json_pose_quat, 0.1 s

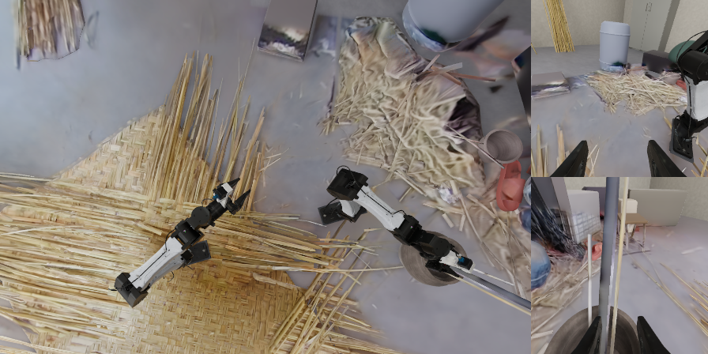R -300 -599 408, -75 -62 -21, -64 77 2, 34. L 175 31 437, 44 -89 -9, -89 -45 10, 54. Camera 2 -7 1480, 17 -5 -98, -27 -96 0
{"right": {"position": [-0.300, -0.599, 0.408], "rotation": [0.593, 0.273, -0.730, 0.205], "gripper": 0.034}, "left": {"position": [0.175, 0.031, 0.437], "rotation": [0.386, 0.647, -0.357, 0.552], "gripper": 0.054}}

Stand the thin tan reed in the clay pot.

{"right": {"position": [-0.281, -0.585, 0.407], "rotation": [0.584, 0.278, -0.734, 0.206]}, "left": {"position": [0.175, 0.031, 0.436], "rotation": [0.386, 0.647, -0.358, 0.552]}}
